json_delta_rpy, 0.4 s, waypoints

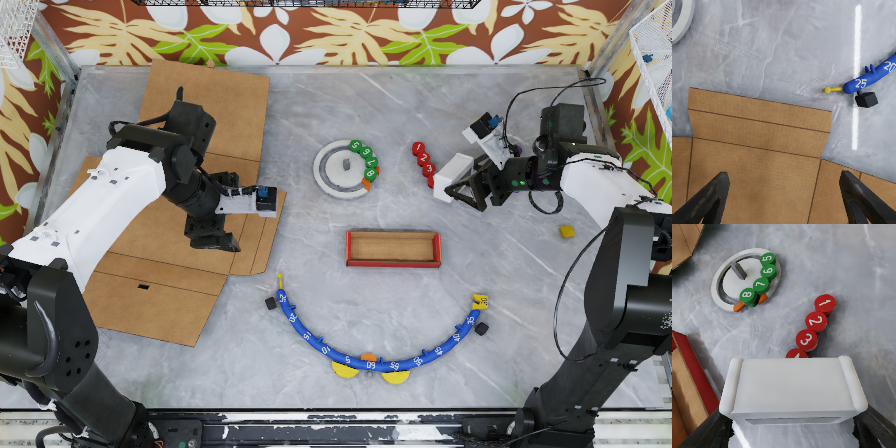R 438 -241 78, 34 65 -68, 73 -64 -24, 85. L 329 160 110, -1 -34 -94, -100 3 0, 75. Camera -4 -2 854, 41 -1 -91, -1 -100 0

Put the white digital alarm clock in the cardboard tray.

{"right": {"position": {"x": -44.1, "y": 51.6, "z": 52.3}, "rotation": {"roll": -15.3, "pitch": 21.1, "yaw": -16.1}, "grip": 0.64}, "left": {"grip": 0.80}}
